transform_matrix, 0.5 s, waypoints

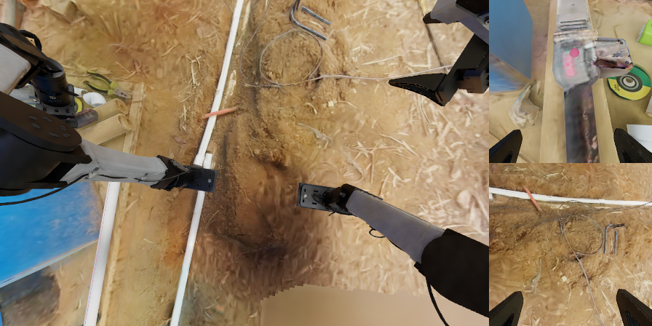R 278 -216 390, 39 56 -74, 92 -21 32, 92. L 132 604 226, -40 61 -68, 88 45 -12, 92. Camera 49 7 649, 5 8 -100, 15 -99 -7
right matrix: -0.024 0.922 0.386 0.278 0.804 -0.212 0.556 -0.216 0.594 0.323 -0.737 0.390; gripper: 0.092
left matrix: -0.238 0.884 -0.403 0.132 0.650 0.453 0.610 0.604 0.722 -0.117 -0.682 0.226; gripper: 0.092

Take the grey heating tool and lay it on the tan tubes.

right matrix: -0.023 0.923 0.385 0.278 0.804 -0.212 0.556 -0.216 0.595 0.322 -0.737 0.390
left matrix: -0.300 0.928 -0.222 0.157 0.759 0.373 0.533 0.573 0.578 -0.009 -0.816 0.282
